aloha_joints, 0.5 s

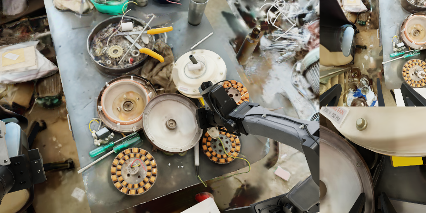R joints 23 101 55 -16 1 26, 360 -152 37, 42 18 -89, -2 -98 -21, 25. L joints 11 76 100 -83 6 12, 277 353 330, 51 2 -86, -2 -100 -4, 92. Camera 77 84 924, 37 -11 -92, -28 -96 0
[0.198, 1.319, 1.739, -1.452, 0.097, 0.210, 1.00, 0.405, 1.757, 0.955, -0.281, 0.010, 0.457, 0.27]

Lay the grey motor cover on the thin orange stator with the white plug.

[0.198, 1.319, 1.739, -1.452, 0.097, 0.210, 1.00, 0.404, 1.761, 0.959, -0.278, 0.010, 0.456, 0.00]
